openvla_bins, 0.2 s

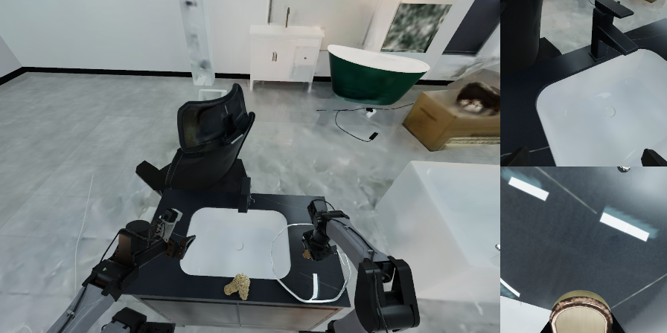R 235 332 815, -2 69 72, 35 68 -64, 34. L -231 220 725, 45 -15 88, 84 39 -37, 91. Camera 876, 1 -70 -71

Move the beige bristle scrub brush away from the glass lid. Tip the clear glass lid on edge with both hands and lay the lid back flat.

128 128 128 127 128 127 201 128 128 128 128 128 128 254
